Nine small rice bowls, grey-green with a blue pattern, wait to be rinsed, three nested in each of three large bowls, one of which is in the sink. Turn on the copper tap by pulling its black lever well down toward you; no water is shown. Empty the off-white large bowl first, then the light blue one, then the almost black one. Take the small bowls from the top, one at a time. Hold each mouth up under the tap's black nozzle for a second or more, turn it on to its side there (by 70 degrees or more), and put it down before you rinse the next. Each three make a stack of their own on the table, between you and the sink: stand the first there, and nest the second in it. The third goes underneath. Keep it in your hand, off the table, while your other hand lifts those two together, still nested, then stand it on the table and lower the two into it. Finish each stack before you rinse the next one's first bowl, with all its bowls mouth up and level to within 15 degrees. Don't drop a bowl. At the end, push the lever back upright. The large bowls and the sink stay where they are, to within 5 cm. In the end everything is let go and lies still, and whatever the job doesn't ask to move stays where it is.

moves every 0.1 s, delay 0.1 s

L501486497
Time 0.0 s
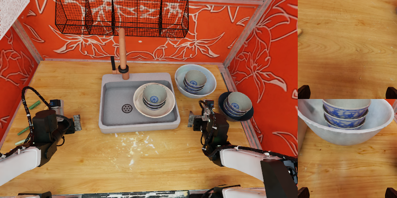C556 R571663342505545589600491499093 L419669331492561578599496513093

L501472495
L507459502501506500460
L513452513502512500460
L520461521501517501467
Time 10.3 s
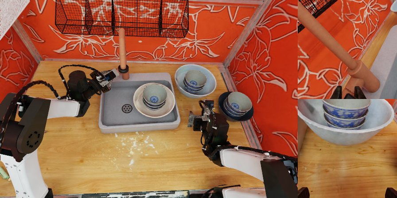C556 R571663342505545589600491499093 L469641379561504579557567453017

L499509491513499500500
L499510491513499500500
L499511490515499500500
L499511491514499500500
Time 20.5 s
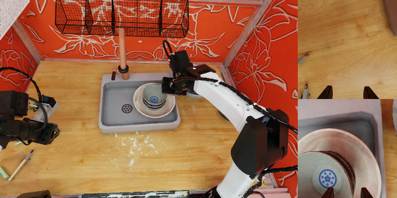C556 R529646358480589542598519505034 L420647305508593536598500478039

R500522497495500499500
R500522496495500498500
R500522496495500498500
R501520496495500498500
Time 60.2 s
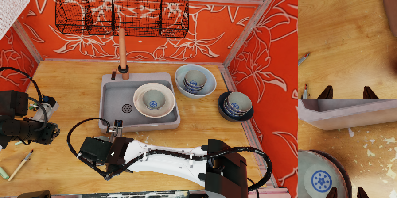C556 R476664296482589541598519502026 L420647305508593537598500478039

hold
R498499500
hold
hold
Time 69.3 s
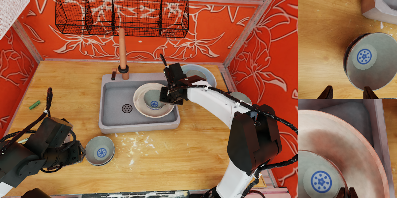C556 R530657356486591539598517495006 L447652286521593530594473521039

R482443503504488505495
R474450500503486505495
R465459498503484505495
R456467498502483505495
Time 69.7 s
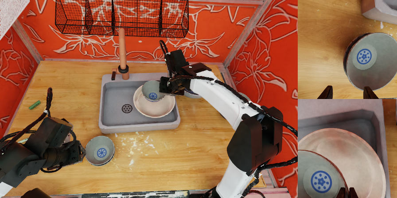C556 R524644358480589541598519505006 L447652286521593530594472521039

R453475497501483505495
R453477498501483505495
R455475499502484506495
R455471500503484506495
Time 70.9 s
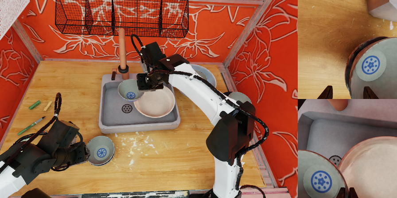C556 R501641357467588533592523530007 L449663289521594528594473521039

R493488503503497504495 L503515507
R495489502503498503495 L502517506
R497490502502499502495 L502517504
R498491502 L501514503
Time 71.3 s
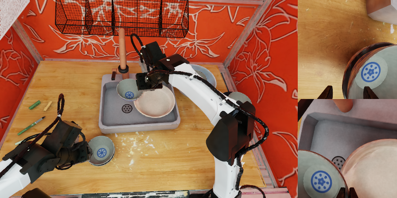C556 R499640357464587533591525533007 L450666291521593529594472521039

R499491502 L501514502
R500494501 L501514502
R501497500 L501516502
L500514501
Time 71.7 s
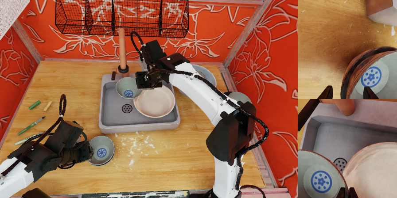C556 R499639358463586534591526533007 L450668292521593530594472521039

L499511500
L499509499
L498508498
L498509497
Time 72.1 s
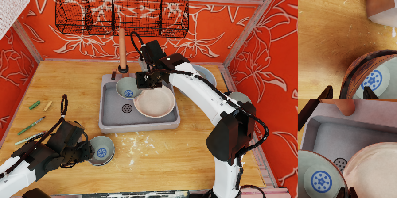C556 R499639358463586534591526533007 L451668292522593531594471521039

L498509497
L498507497
L499504500
hold
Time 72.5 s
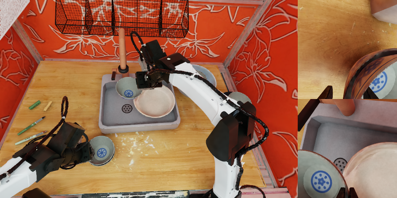C556 R499639358463586534591526533007 L450670291521593530594472521039

hold
hold
hold
hold
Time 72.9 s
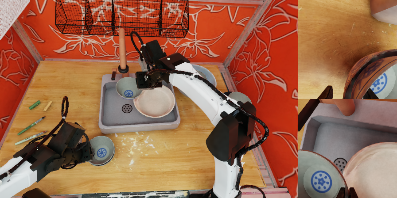C556 R499639357463586534591526533007 L450671292521593530594472520039

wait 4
R500495499508500500495
R500492498516501499495
R500489497523501499495
R496484501528500499495
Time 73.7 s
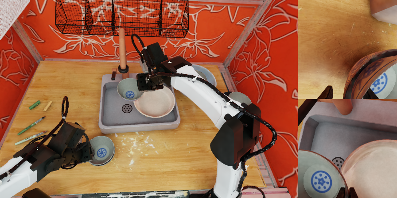C556 R501639354465585540591522534007 L450671292521593530594472520039

R493482507531500500495
R494483511532501500495
R495484511532502499495
R496482511533502500495
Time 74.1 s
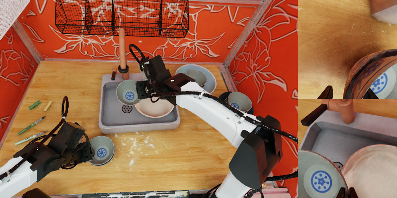C556 R500637352464573559591512541007 L450671292521593530594472520039

R496479510534502500495
R496477510534502501495
R496474509535503501495
R497473508535503502495
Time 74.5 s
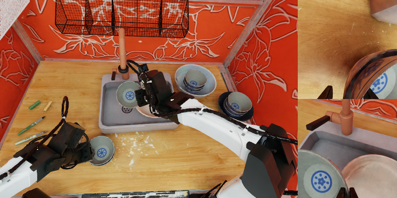C556 R499636351465557574590498544007 L450671292521593530594472520039

R498473507535503502495
R499471506535504503495
R499469504536504503495
R500468502536504504495
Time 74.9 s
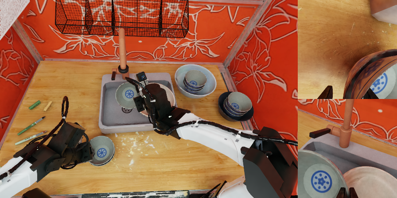C556 R499635351465536586589485543007 L450671292521593530594472520039

R500470501536503504495
R501474500535504504495
R501480499534504503495
R502485496533503503495
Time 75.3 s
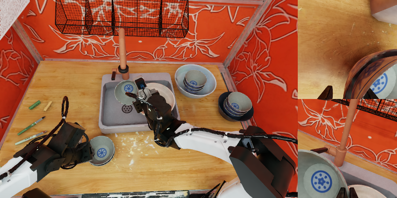C556 R498630350464509593589473537007 L450671292521593530594472520039

R503483493533503503495
R505481491534503504495
R506480491526502505495
R507482490519502505495
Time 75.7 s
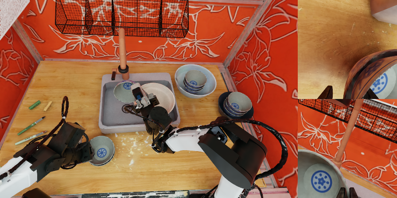C556 R497630351465486593589464528007 L450671292521593530594472520039

R507484490512501505495 L500500499500500500462
R506490492508501505495 L500500499500500500462
R504499493505500503495 L499500499500500500483
R503503494503500503495 L500500499500500500484
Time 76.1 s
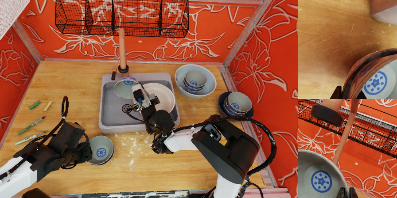C556 R498624350466477591590464524007 L450671292521593530594472520017

R502504495502500502495 L500500499500500500484
R501503497 L500500499500500500484
R499503488494502504495 L499485499
R497504480488504507495 L499471498
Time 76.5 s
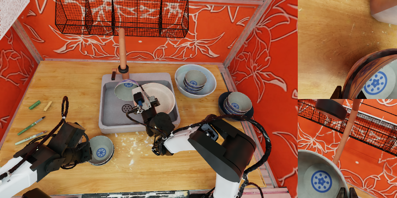C556 R498628348466478592590463525007 L450671291521593530594472521017

R494508473481505508495 L497457501
R495508472477507508495 L498446508503500498490
R499511475474509508495 L490447517505501496490
R502520476471510506495 L480455519505501496490
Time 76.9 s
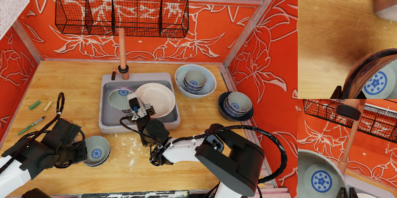C556 R493628337468491594592475529007 L446660291517595527594476523017

R501528476470510504495 L472466518504502497490
R500528476470511503495 L472470517504506497490
R499524474470511503495 L474470519505508496490
R501522473471511503495 L475469522506509495490
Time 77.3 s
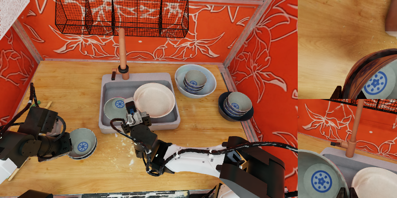C556 R489635329472516595595487530006 L432655293513596526593479530017

R504522470471511503495 L475469524507510495490
R507524469471512502495 L475470524507510495490
R508525467471512501495 L487474520507510495490
R508524466471512501495 L500479516508509496490
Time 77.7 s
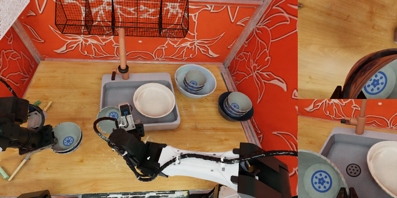C556 R485640319475539588596501527006 L420650297514596525593479529017

R506529466471511500495 L509483512508508495490
R505536466470510498495 L511484511507506495490
R504542467470510496495 L510484512507505495490
R504541468470509496495 L510484513508504495490
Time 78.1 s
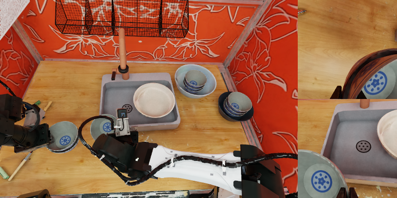C556 R480647310477560577597513519006 L420650297515596524594478525017

R501539470470509497495 L509485513507503495490
R500536471471509497495 L507490509505502497490
R505526478479507496495 L504494507504501498490
R507525480481506495495 L502497504
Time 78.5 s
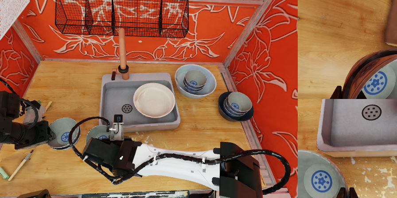C556 R475657303478577560597520510006 L422647299520594528594474521017

R509522482483505495495 L499498503
R506520484484505495495 L499499503
R508515488487505495495 L498499502
R511513490489504494495 L498499501
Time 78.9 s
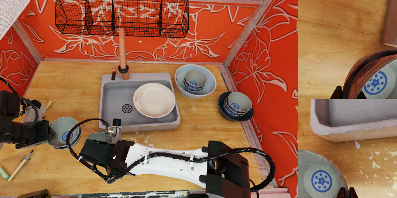C556 R473664299478584550597523504006 L422646300520593529594473521017

R513511492491504494495
R513511494492503493495
R513512495492503493495
R514508497494503493495
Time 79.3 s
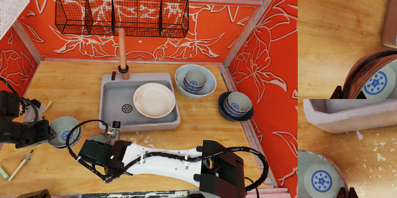C556 R472667296478587544597524502006 L422646300520593530594473520017

R515507498495503493495
R515507499497503493495
R515509500497503492495
R515509500498502492495
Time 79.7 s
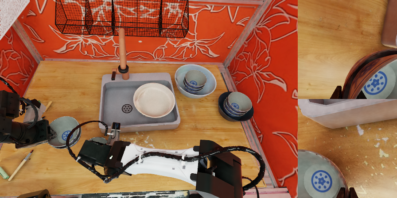C556 R471668296478588543597524501006 L422646300520593530594473520017

R516507501498502492495
R516504501498502493495
R516503501498502493495
R517503500498502492495
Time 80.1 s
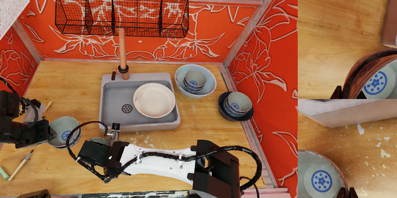C556 R471669296478588542597524501006 L422646300520593530594473520017

R518503500498502492495
R517503499498502492495
R516503499498502493495
R513502500499502494495
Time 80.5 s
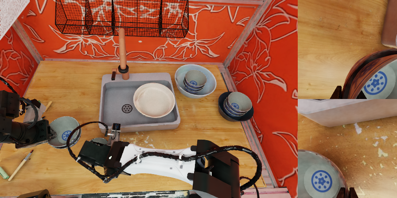C556 R473670295480589542598522500006 L422646300520593530594473520017

R509501500499501495495
R507501500500500496495
R505501500
R503501501
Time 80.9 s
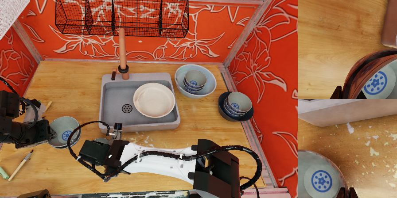C556 R474670295483590541598519499006 L422646300520593530594473520017

R502501501
R502501501
R502501501
R502501500
R502501500
R502501500
R501502500
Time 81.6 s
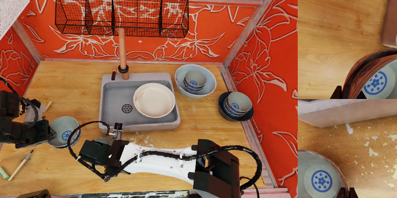C556 R475670296484590542598518499006 L422646300520593530594473520017

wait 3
R501501499500500500521
R501502499499500500521
R501502499499500500516
R500502499
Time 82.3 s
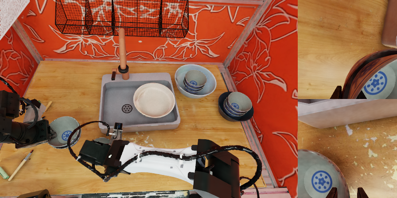C556 R475669296484589542598518499026 L422646300520593530594473520017

R500502499
R500502499
R500502499
R500502499
R500502499
R500502498
R500502498
R500501498
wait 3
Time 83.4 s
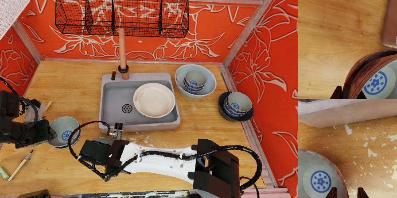C556 R475670296484590541598518499026 L422646300520593530594473520017

hold
R501486496
R502472493
R511463499 L515502496
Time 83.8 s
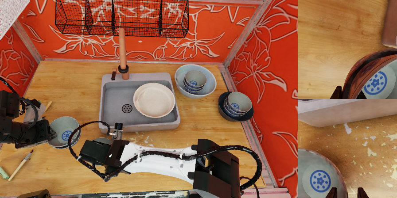C556 R476670295486590541599515499026 L422646300520593530594473520017

R518455507 L529503491
R526455516502500504500 L541505487
R532461523503499503500 L543506485499498498490
R537473526 L540506487499495498490
